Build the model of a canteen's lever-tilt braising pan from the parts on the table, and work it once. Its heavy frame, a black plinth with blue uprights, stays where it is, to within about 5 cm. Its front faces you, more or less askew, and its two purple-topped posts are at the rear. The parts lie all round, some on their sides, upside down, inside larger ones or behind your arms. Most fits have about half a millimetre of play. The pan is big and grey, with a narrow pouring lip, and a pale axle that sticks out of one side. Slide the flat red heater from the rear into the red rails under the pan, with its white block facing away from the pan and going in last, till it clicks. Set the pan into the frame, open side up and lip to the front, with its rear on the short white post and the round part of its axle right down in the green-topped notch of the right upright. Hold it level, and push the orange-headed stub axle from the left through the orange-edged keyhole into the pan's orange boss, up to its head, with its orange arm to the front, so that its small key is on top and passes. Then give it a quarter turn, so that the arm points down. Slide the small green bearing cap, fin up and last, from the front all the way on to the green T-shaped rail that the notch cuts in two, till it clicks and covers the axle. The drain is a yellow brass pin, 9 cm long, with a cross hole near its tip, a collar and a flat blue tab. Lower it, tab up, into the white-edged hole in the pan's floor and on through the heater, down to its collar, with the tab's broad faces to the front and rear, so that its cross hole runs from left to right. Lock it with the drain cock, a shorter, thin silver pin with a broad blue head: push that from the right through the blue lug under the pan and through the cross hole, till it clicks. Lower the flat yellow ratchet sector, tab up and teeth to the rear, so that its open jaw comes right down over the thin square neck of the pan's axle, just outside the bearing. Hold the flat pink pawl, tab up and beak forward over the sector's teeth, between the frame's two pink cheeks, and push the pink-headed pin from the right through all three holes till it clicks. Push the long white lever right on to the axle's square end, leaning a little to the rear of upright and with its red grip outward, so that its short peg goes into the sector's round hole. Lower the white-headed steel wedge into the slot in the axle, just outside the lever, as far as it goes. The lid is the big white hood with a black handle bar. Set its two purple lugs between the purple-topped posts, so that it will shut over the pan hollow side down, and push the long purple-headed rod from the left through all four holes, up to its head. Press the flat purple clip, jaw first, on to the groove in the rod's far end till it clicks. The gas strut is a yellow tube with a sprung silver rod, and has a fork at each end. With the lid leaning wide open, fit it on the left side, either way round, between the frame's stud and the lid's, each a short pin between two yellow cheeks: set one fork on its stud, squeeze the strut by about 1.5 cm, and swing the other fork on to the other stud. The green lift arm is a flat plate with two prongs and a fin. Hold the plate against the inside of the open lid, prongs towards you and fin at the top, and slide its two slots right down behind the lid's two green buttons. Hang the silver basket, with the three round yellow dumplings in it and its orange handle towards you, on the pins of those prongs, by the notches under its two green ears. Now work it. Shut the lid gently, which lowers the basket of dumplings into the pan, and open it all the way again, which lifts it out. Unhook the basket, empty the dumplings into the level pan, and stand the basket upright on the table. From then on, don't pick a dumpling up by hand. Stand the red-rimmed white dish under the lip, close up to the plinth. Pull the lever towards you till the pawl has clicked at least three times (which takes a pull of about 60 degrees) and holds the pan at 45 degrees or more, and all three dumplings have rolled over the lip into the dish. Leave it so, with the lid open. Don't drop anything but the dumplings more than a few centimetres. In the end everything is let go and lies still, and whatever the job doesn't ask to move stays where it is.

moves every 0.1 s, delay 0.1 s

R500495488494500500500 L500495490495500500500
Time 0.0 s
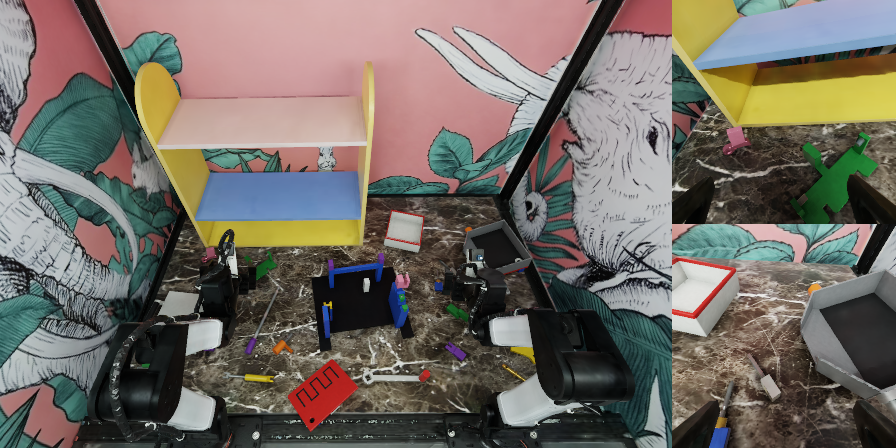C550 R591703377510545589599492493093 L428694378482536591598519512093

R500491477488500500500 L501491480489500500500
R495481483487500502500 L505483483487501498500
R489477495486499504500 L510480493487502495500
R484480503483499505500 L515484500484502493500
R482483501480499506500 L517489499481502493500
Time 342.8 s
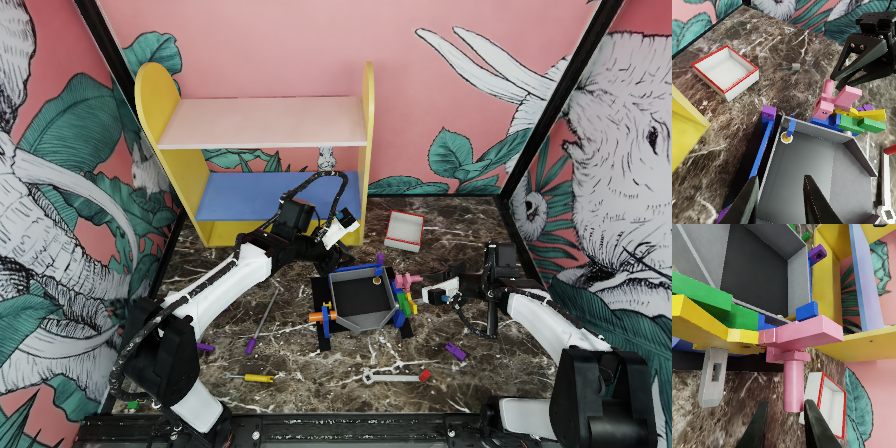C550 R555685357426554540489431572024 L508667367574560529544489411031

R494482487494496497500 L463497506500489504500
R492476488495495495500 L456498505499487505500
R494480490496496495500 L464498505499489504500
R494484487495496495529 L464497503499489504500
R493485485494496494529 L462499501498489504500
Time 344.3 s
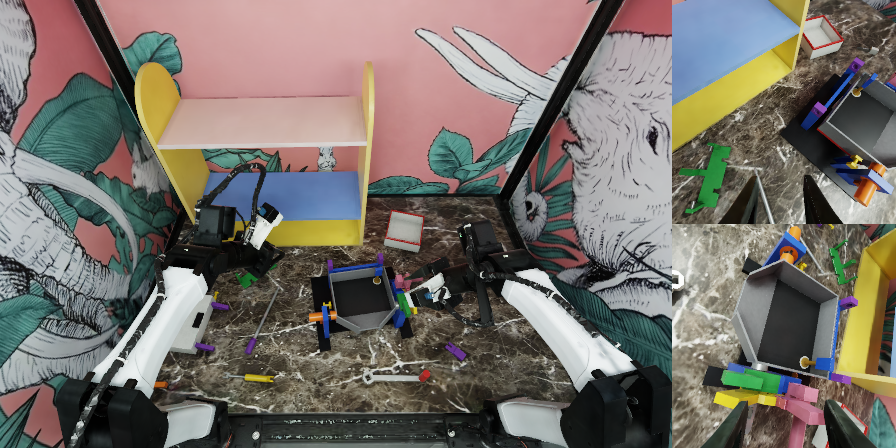C550 R542673343434574515464451579052 L463663364547569556580493440031

R488504482491501493500 L467503488497488504500
R486510479490500492500 L465506485495487504500
R481514474488499491500 L458508481494484504500
R488512480490500493500 L467506485496487503500
R490518479489502491500 L469507482496487503500
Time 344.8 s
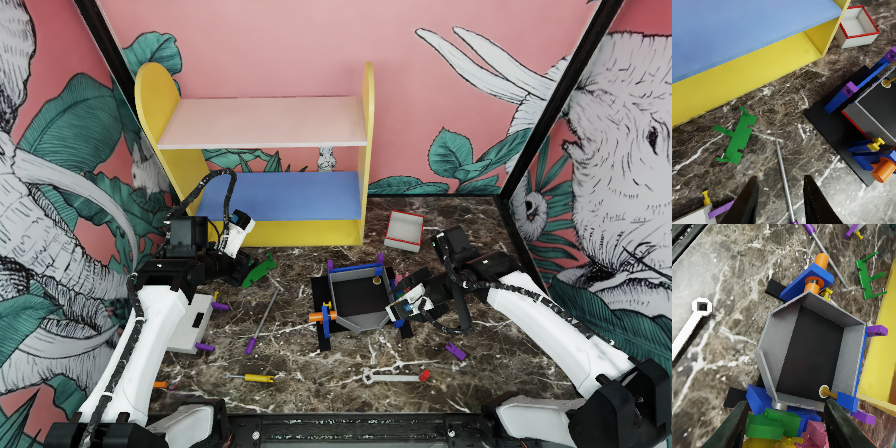C550 R533676335440580506457462581052 L449663358535571561589495455031

R490522476488502489500 L468508479495487503500
R486528469487501487500 L462509475494484504500
R486533469487503487500 L461508472495482504500
R489536471488506486500 L463508470495482504500
R492532478491507488500 L467509473495484503500
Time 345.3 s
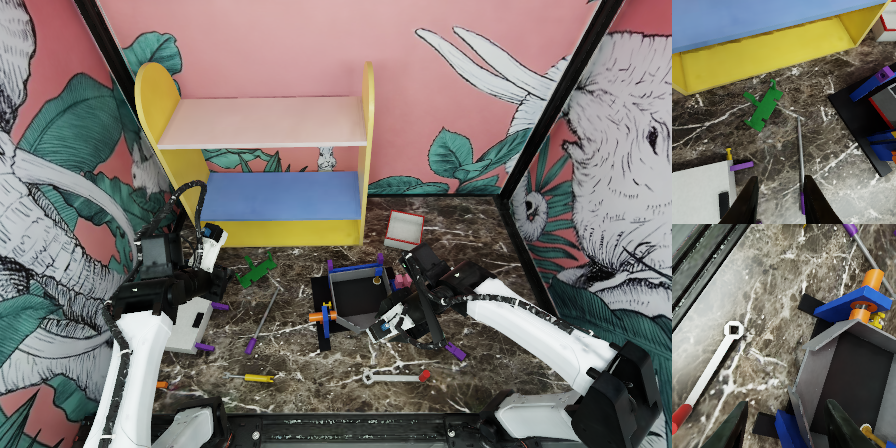C550 R527686323451587494451478585052 L436664349520574565596498473031

R493531480493506488500 L473509477496486503500
R495529481495505490500 L480509481496489502500
R496528481495504490500 L484509484496491502500
R498524484496503492500 L486506488497492501500
R498521489497503494500 L490505493497494501500
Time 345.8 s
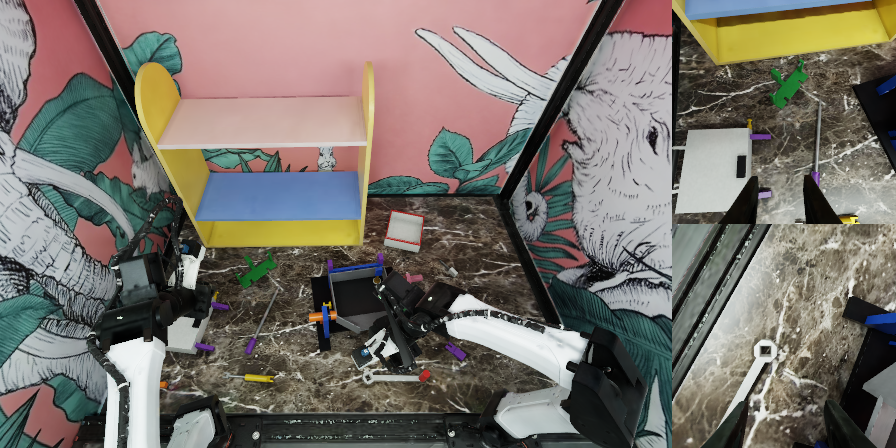C550 R524697314463592489452491587052 L428665341509575566599500487031

R499518492498502495500 L494505496497496501500
R500516494498502496500 L496504498497498500500
R500514495498501497500 L496504499
R501512496498501497500 L497503500
R501511496498500497500 L497502500
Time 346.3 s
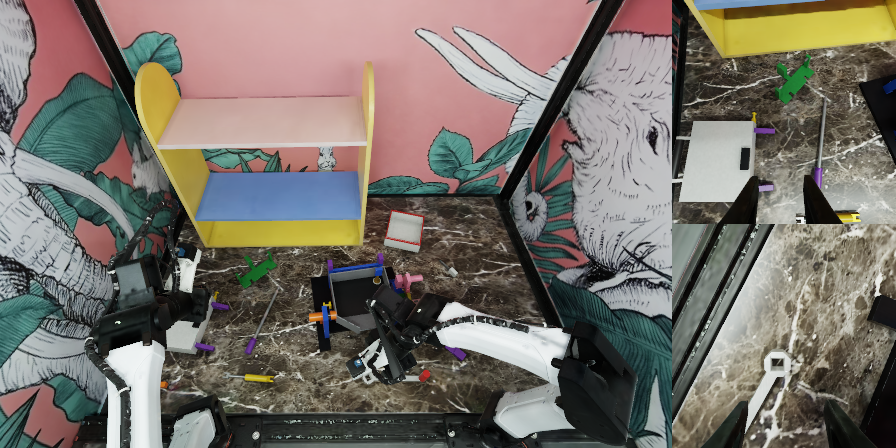C550 R523703311466593489453494588052 L427666340507576565599500490031

R500511495498500497500 L498502501
R501511495498499497500 L498501501
R502510495499499497500 L498499501
R502507497 L498498500
R503505498 L499498500
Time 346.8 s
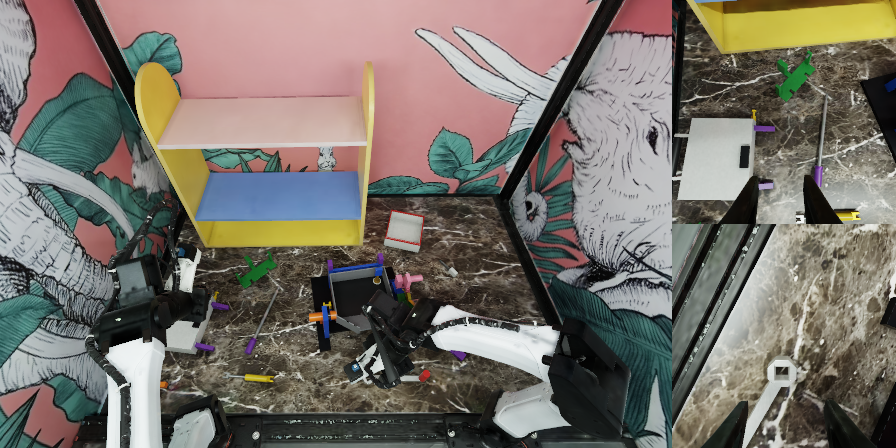C550 R522705310467594488452495588052 L427667340507577563600499490031

R502503499 L500498501
R503503498 L500498501
R503503498 L500498501
R503503498 L500497501
R503503498 L500498501
R503502498 L500498501
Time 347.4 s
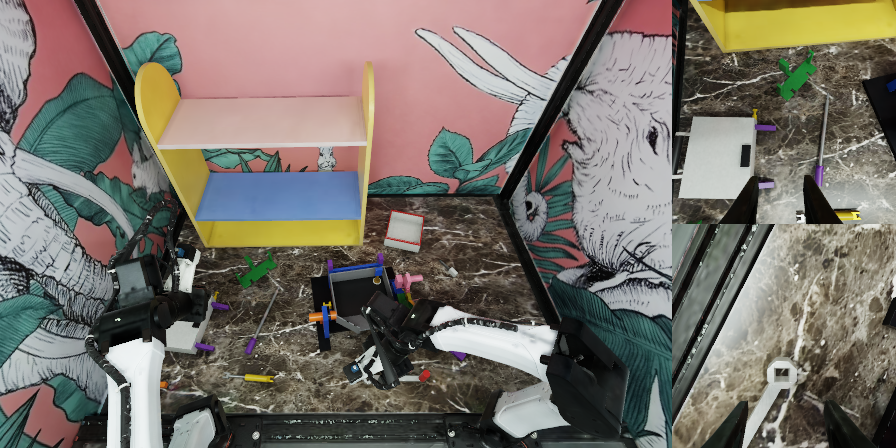C550 R522706310468594488452495588052 L426667340507577563600499491031

R503500498 L500498501
R502500499 L500498501
L500498501
L500498501
hold
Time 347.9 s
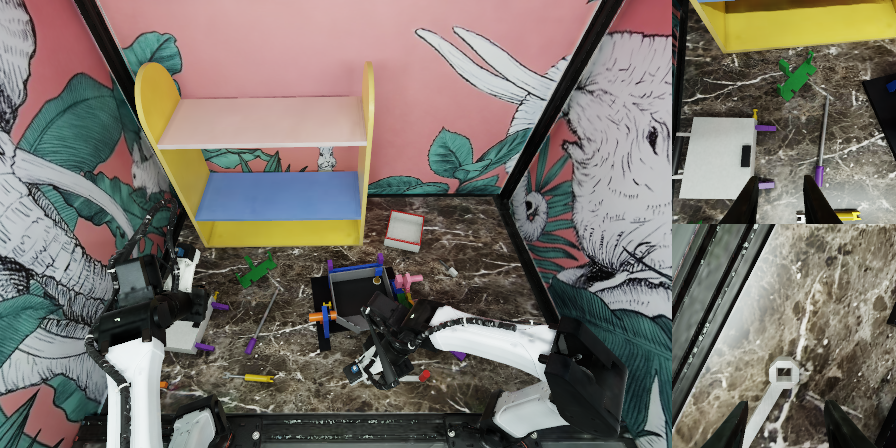C550 R523706310469594488452496588052 L426667340506577563600499491031

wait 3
R497507500
R496513499
R495518498
R493517499
R492510501
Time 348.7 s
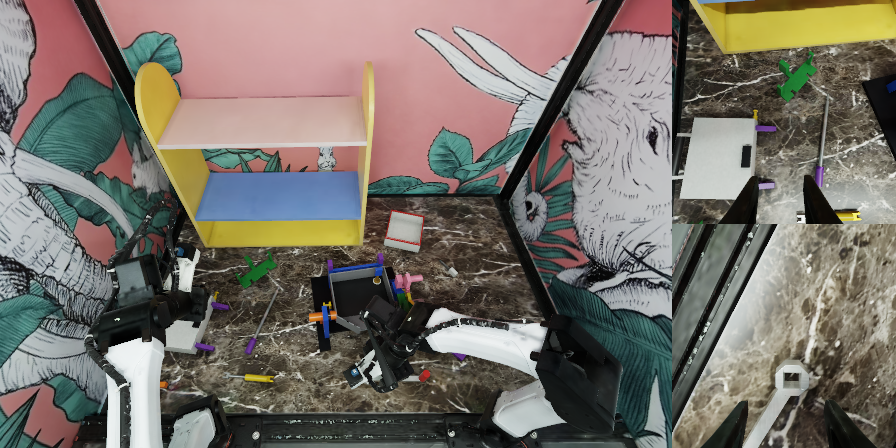C550 R523711308471595486451498587052 L426667340506577563600499491031

R492507502502501502500
R493507502
R494510501
R494511501
R493511500
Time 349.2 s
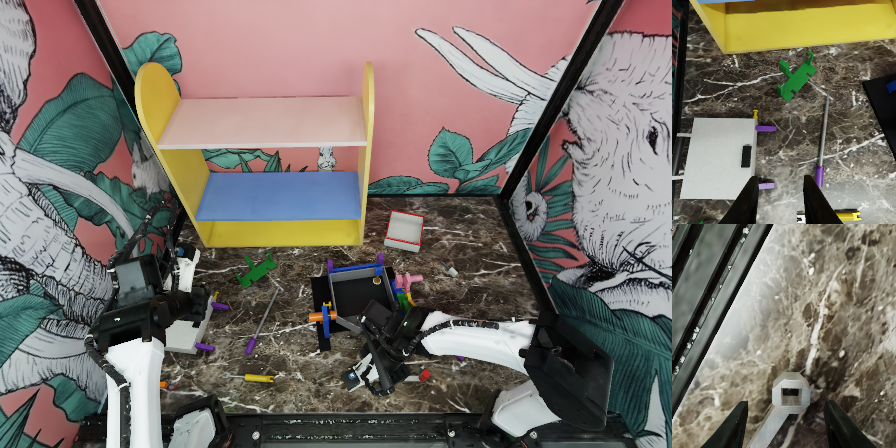C550 R522713309471595487451497587052 L426667340506577563600499491031

R494508501
R495504501
R496502502
R496501501
R497502501
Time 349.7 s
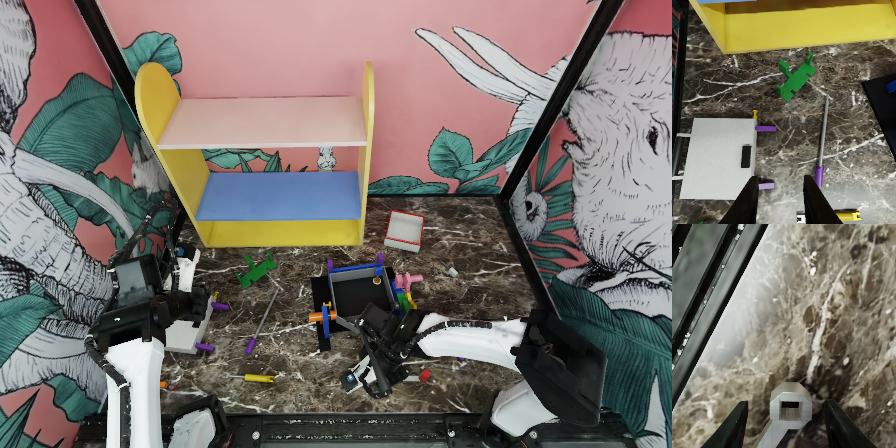C550 R521715308470595487451497587052 L426667340507577563600499491031

R497502501
R498502500
hold
hold
hold
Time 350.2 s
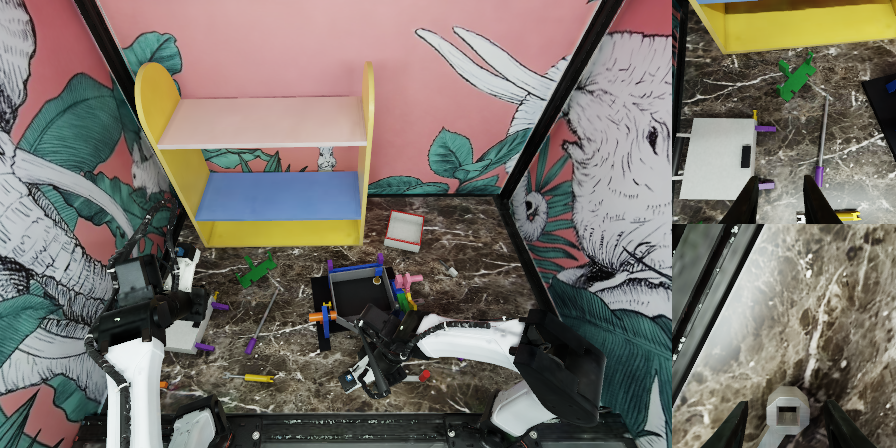C550 R520716309469594488452496588052 L426667340507577563600499491031

hold
R500500500500500500460
R500500500500500499460
R500500500500500499466
R500500500500500500474
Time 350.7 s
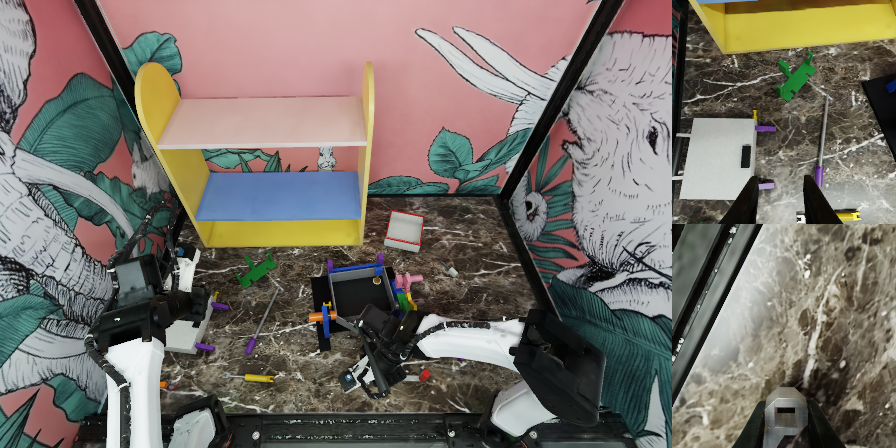C550 R520716309469594488452496588027 L426667340507577563600499491031

R500500500500500500474
R500500500500500500474
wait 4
R500494500
R500489500
R500477500
R499465501
R497466502
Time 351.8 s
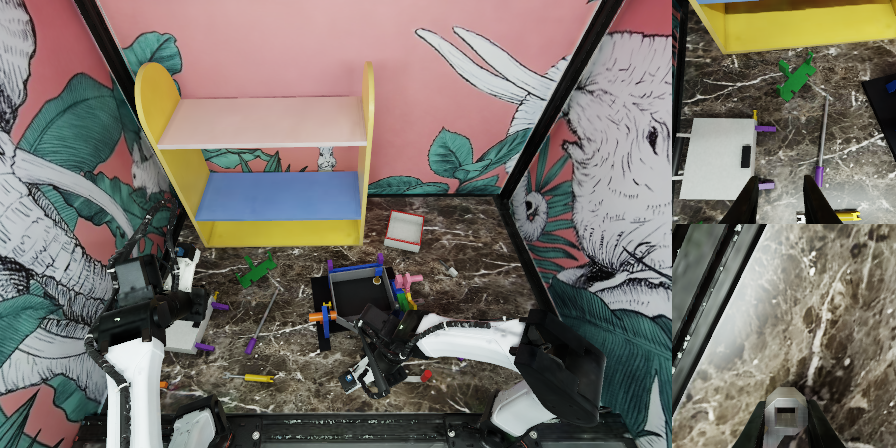C550 R521715308471595487452498588027 L426667340507577563600499491031

R497474502502500503490
R500485500
R501490500
R499490501
R498490502
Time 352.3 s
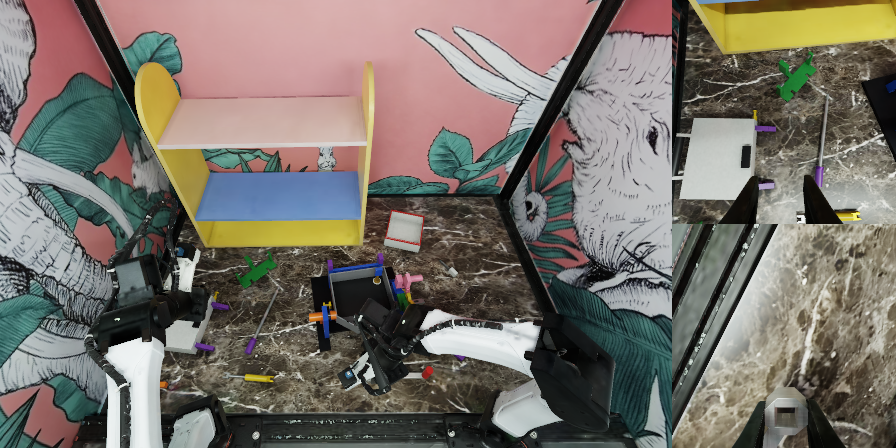C550 R521710308471595487452497588027 L426667340507577563600499491031

R497490502
R496491503
R497494502
R499498501
hold
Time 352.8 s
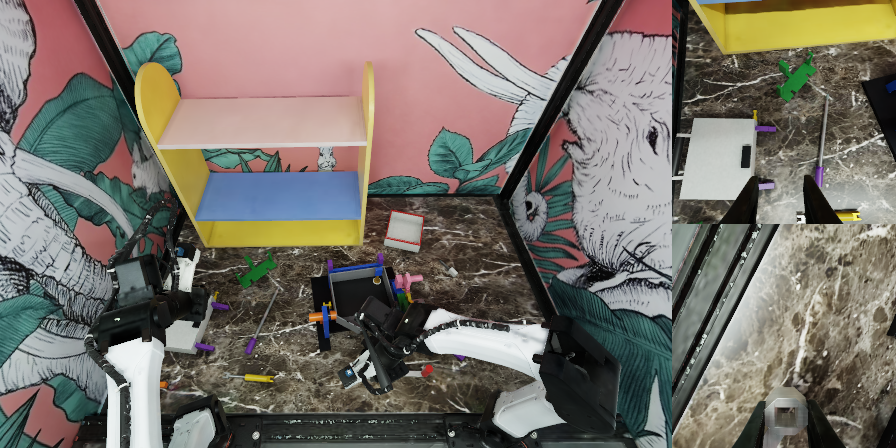C550 R520707309469594488452495588027 L426666340507577563600499491031

hold
R502493501496503499490
R503486501492507498490
R501479503490509499490
R501476504489511500490
R503475503488512500490
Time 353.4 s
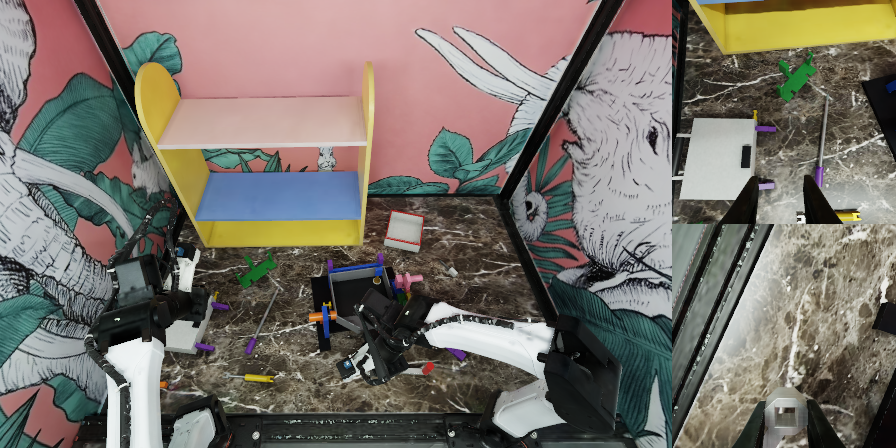C550 R520702311469594487457498590027 L426666340507577563600499491031

R504474502486512500490
R504471502486512500490
R503470501486512501490
R504469499485513501490
R506469498484514500490
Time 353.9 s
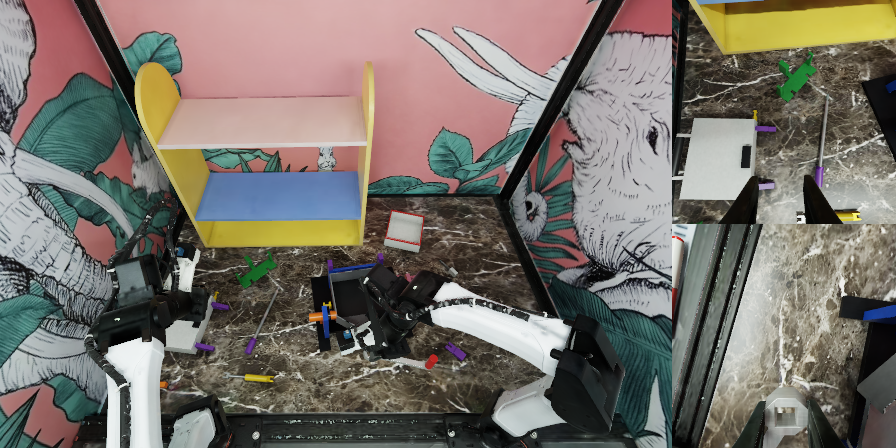C550 R520690315465592483471506596027 L426666340507577563600499491031

R508465499482515500490
R508461499481517501490
R509460500480518502490
R509462500479520502490
R508468503479521502490
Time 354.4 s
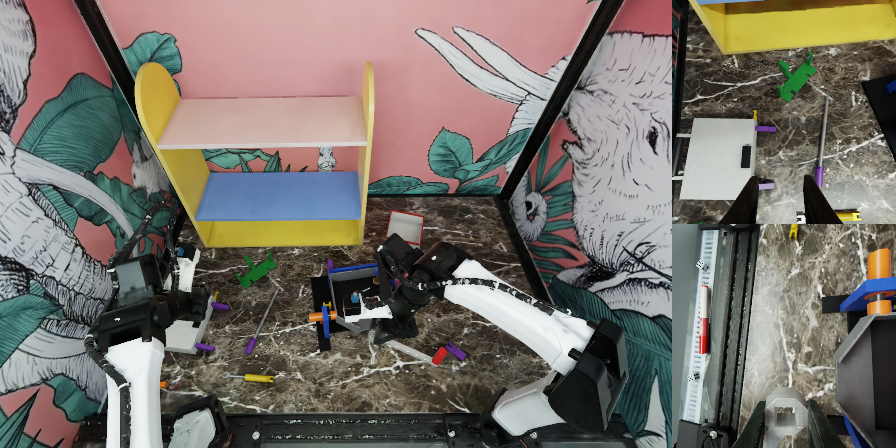C550 R522672320456588479494520598027 L426666340507577563600499491031

R507473505478522502490
R506483509478522502490
R504490512477522501490
R503496514477522501490
R502498515477522501490
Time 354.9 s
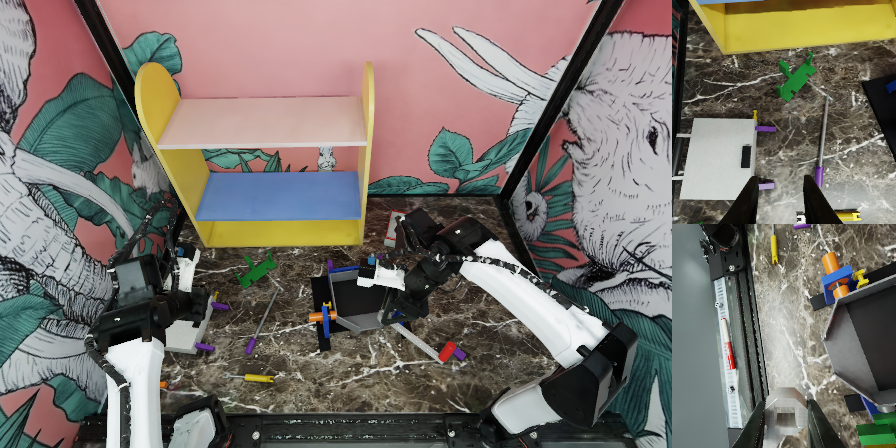C550 R526663325449583478518536592027 L426666340507577563600499491031

R503499516478523502490
R503499517478523502490
R503498518478522503490
R503498519478522504490
R504498519477522504490
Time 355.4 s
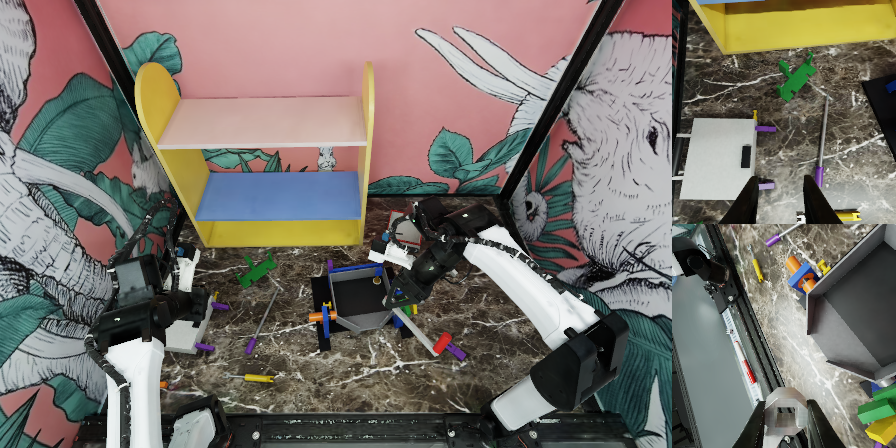C550 R529662333442578477543553573027 L426666340507577563600499491031

R505498518477522504490
R505498518478521505490
R504498516480518505490
R503498513482516505490
R499499508487510504490
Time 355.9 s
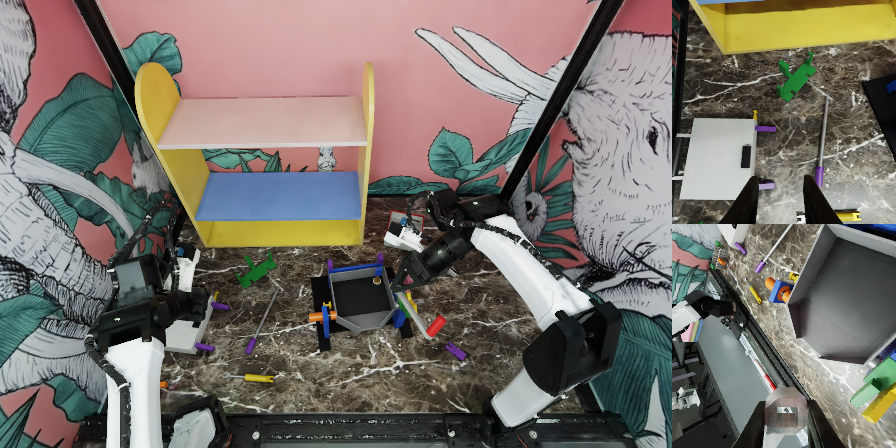C550 R533661341434572479559567545027 L426666340507577563600499491031

R499500507488508504490
R499500507489508504490
R501500509488509505490
R502501510488509504490
R501501510488508505490
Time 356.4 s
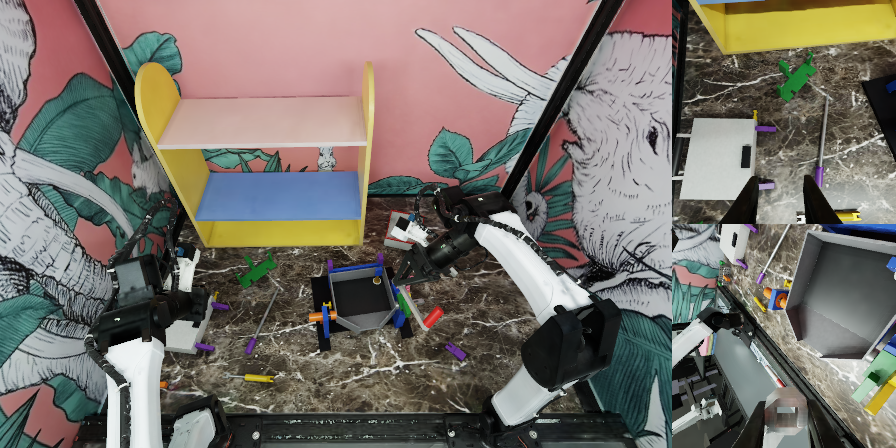C550 R534660343431570480562571535027 L426666340507577563600499491031

R500501509490507504490
R499501505492505504490
R498501503493503504490
R497501502494502504490
R497501502495501504490
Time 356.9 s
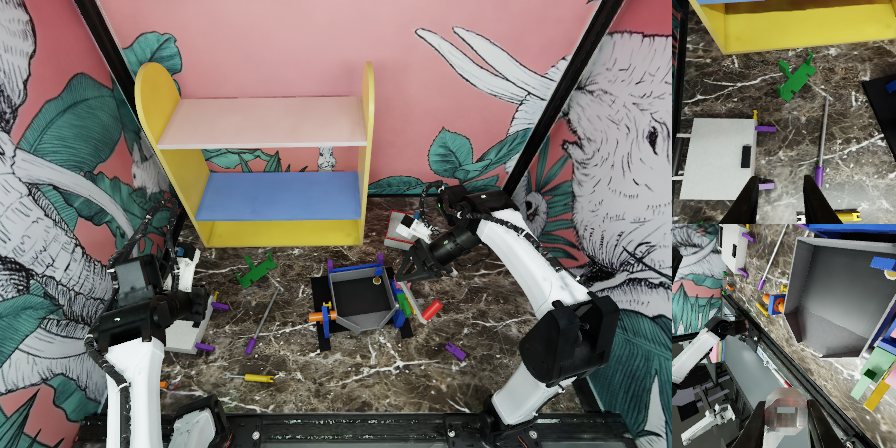C550 R535660345430568480563573527027 L426666340507577563600499491031

R497502503495501504490
R497502503495501503490
R498502503496501503490
R498501501498500502490
hold
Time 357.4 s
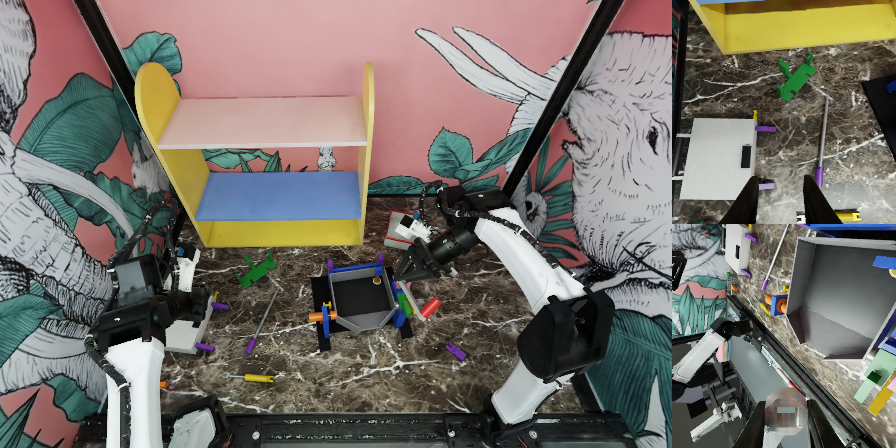C550 R535660345428566479562575523027 L426666340507577563600499491031

hold
hold
hold
hold
R505499507495506501490
R511498514490512501490
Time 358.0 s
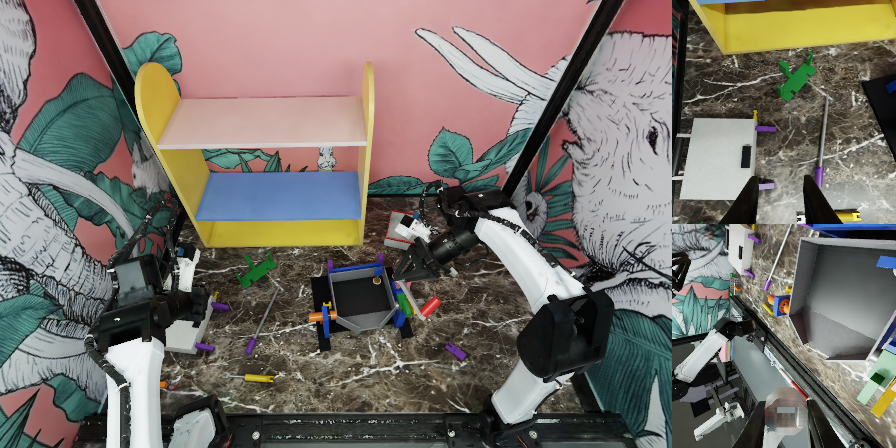C550 R535660345427565478561576523027 L426666340507577563600499491031

R516497520485518502490
R517497522483520503490
R516496520481520504490
R516495519481520505490
R517494519480520506490
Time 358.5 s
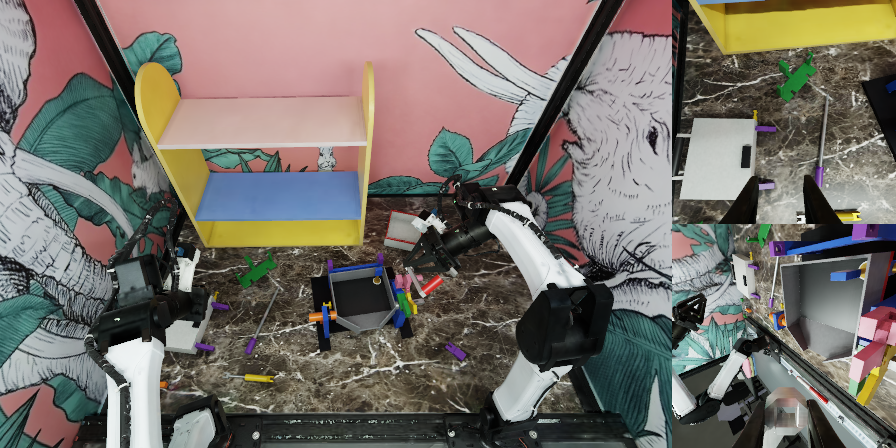C550 R541659353421559485561579496027 L426666340507577563600499491031

R518494518480521506490
R519494518480520507490
R520494518480520507490
R521495519480519507490
R522496518480519507490
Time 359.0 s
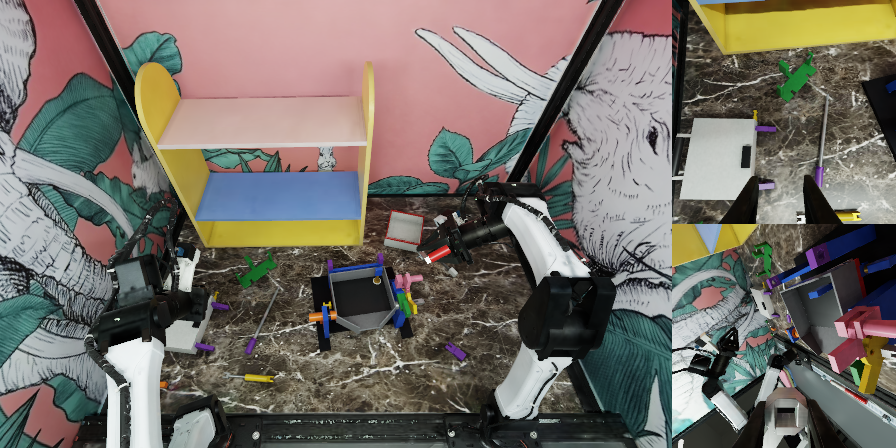C550 R550658361414551494549579463027 L426666340507577563600499491031

R522501516479518507490
R521506513479517507490
R519516508477514506490
R517524504476512506490
R514535497473509505490
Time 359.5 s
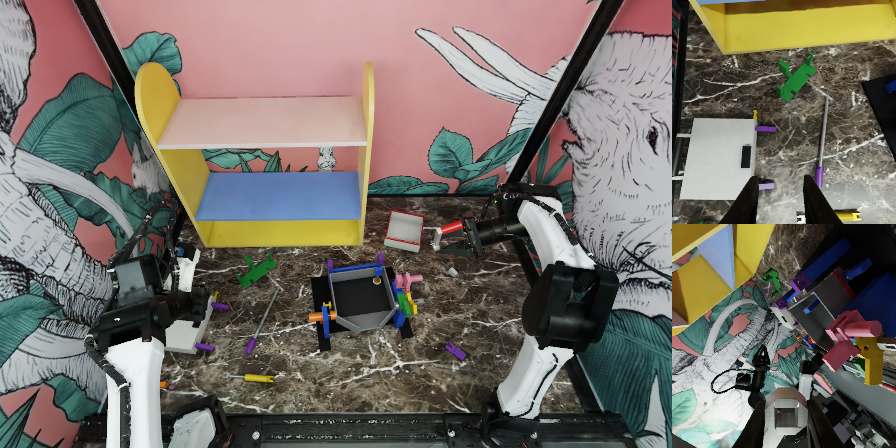C550 R559660368411545503533570437027 L426666340507577563600499491031

R511543490471508505490
R508545484470506504490
R506545480470505504490
R503530485479503502490
R503530482478502502490
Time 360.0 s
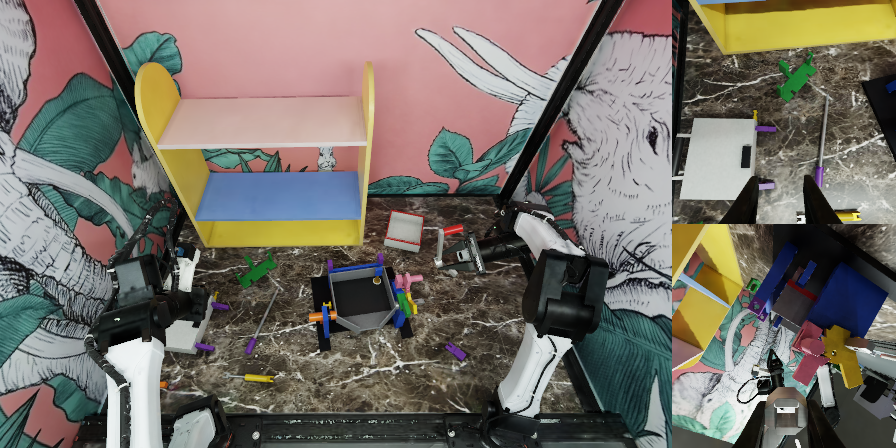C550 R563675365408540498523547415027 L426666340507577563600499491031

R503532478477502502490
R503538472472503504490
R502539470470503504490
R501527476477501502490
R499520478481500502490
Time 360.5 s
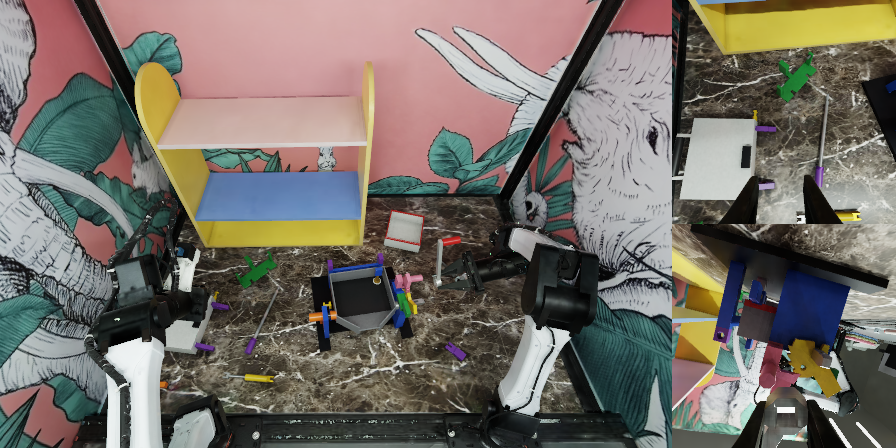C550 R564688357406532491516521403027 L426666340507577563600499491031

R498516479483500501490
R497517477482500501490
R497516479483500501490
R495512484487499501490
R493508487490498500490
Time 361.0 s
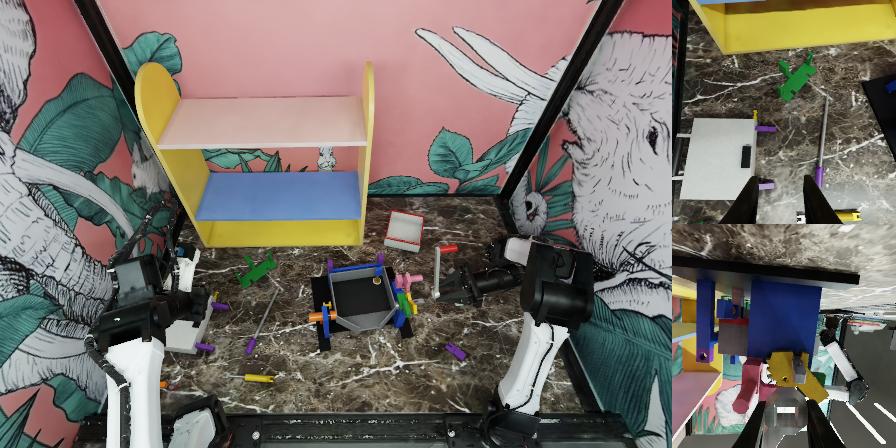C550 R563692353405529489514508401027 L426666340507577563600499491031

R491505489492498500490
R490504490493498500490
R488503490494498501490
R488502491494498501490
R491501491495498500490
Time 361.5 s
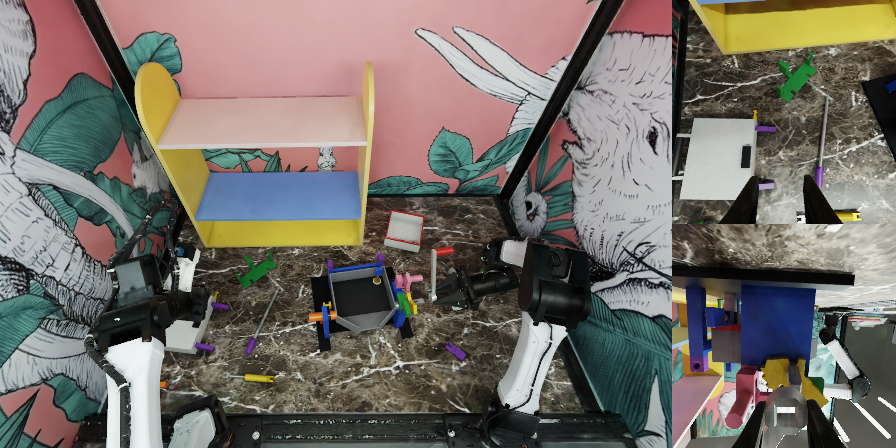C550 R561693352405528487515504401027 L426666340507577563600499491031

R494501492495499500490
R496501492495499500490
R497500491495499500490
R497500492496498500490
R497500491496498500490
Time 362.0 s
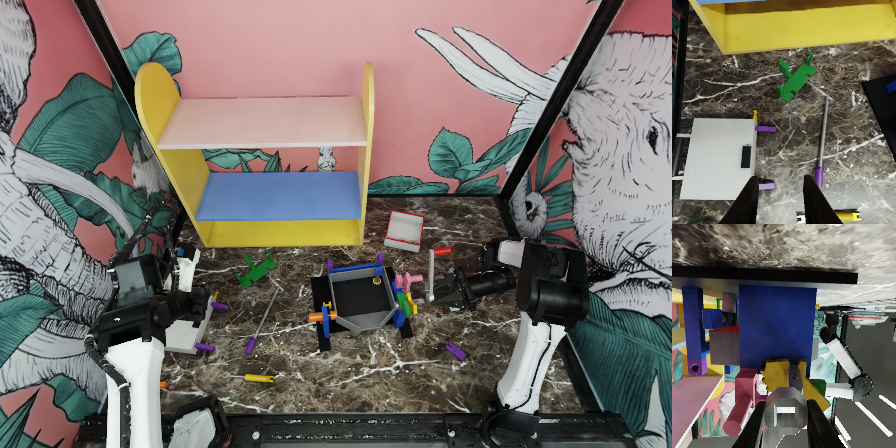C550 R560694351405528487514503401027 L426666340507577563600499491031

R497500493496498500490
R498499494497498500490
R499499495
R500499496
R500499497
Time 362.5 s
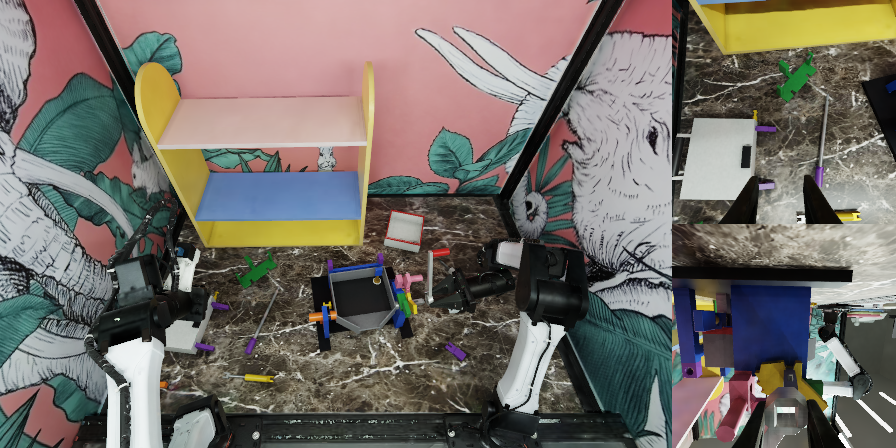C550 R559694350405527486515501401027 L426666340507577563600499491031

R501499497
R501500498
hold
hold
hold
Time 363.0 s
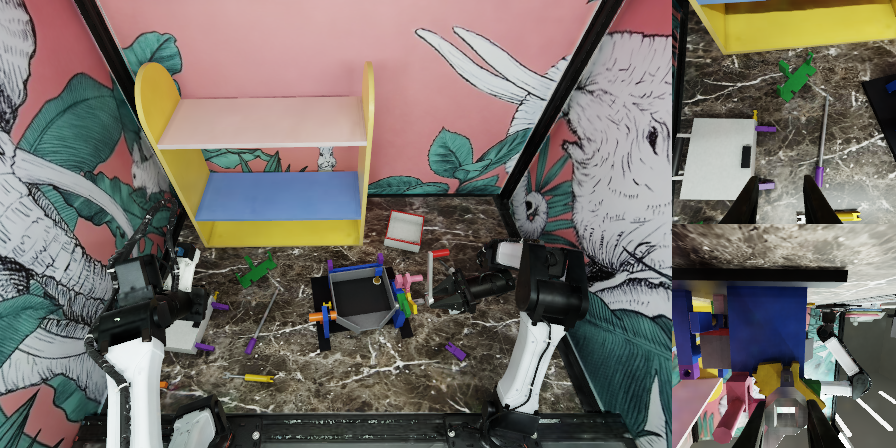C550 R559694350405527485516501401027 L426666340507577563600499491031

hold
R497499499499500499490
R494499499
R493499499
R495499500
R498499502502501498490
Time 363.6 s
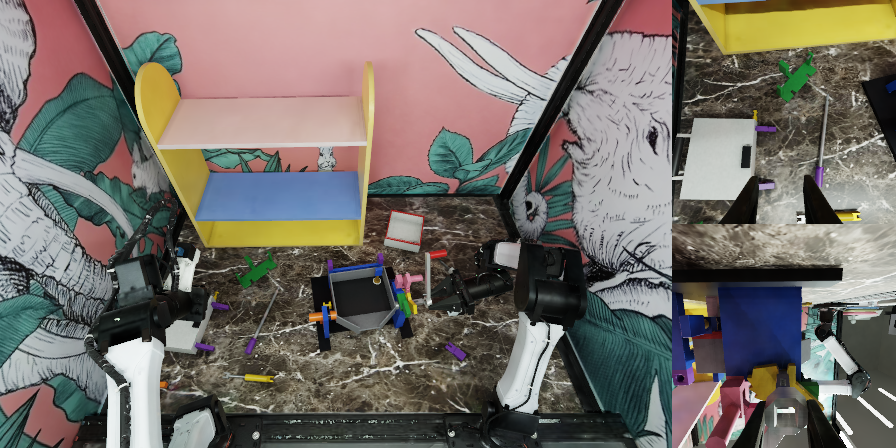C550 R558694348405527482518497402027 L426666340507577563600499491031

R499498504503501498490
R499498504504501499490
R500499504505501499490
R500500504505501499490
R500500503504501499490
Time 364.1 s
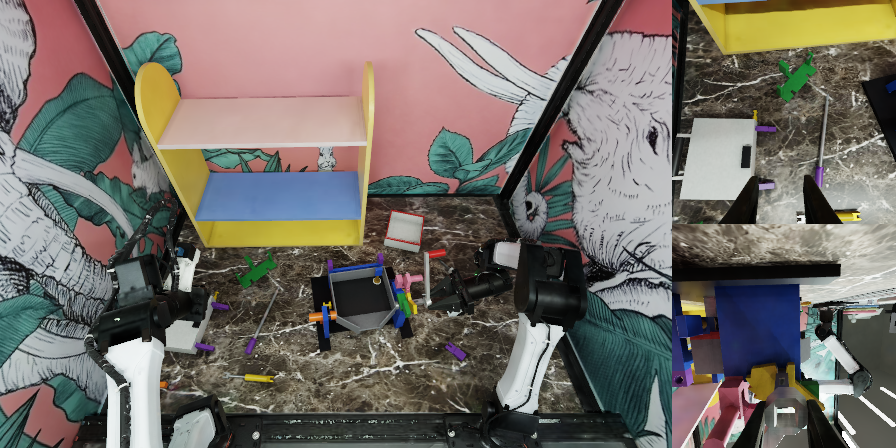C550 R558694349406528483517497402027 L426666340507577563600499491031

R500501503503501499490
R500501502
hold
hold
hold
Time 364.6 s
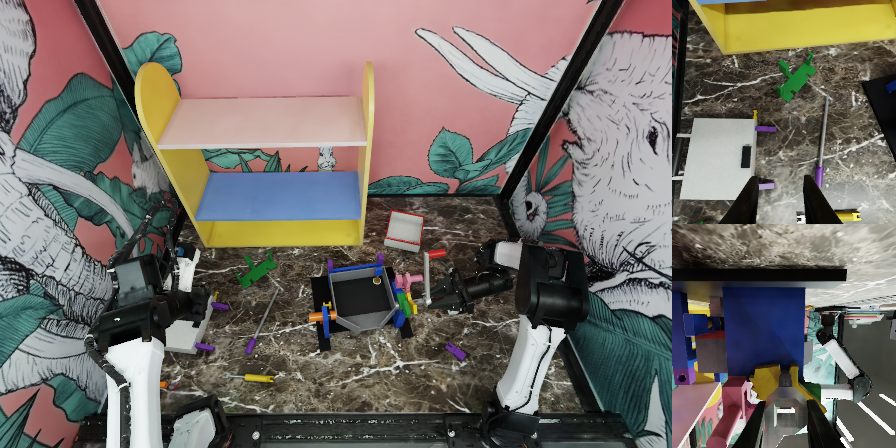C550 R558694349406530484516500401027 L426666340507577563600499491031

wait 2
R500499501500501503490
R501498501501501506490
R501498501500501505490
R501499500499501504490
R501502500497501503490
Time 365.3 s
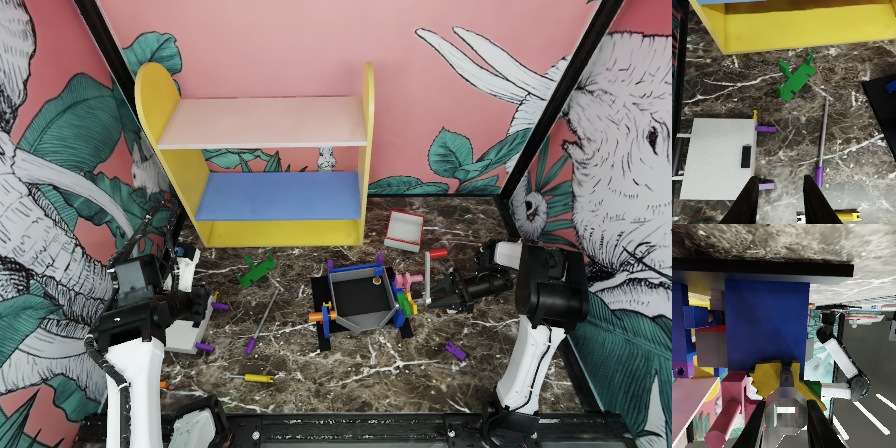C550 R558693349405528485516503401027 L426666340507577563600499491031

R501503500497501503490
R501503500496501502490
R501503500497500502490
R501502500
hold
